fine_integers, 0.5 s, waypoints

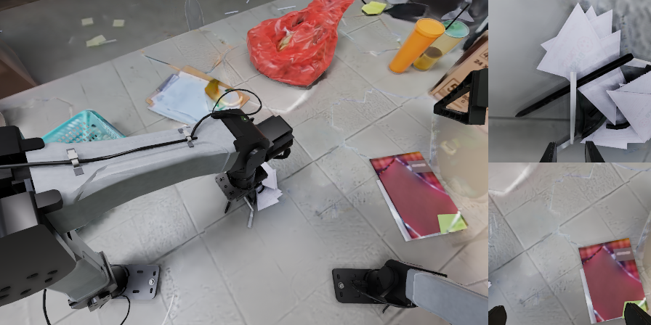R 275 -350 311, 49 0 -87, 0 -100 -1, 92. L 214 15 66, 0 0 -100, 58 -81 0, 24. Camera 58 7 558, 43 0 -90, 2 -100 0
27522,-34991,31129,-30358,55,-7906,9220,21431,1452,6573,-29868,-9621,34,2418

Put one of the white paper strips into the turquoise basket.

27525,-34991,31133,-30357,56,-7909,9220,21155,1197,2228,-29772,-9698,223,2360
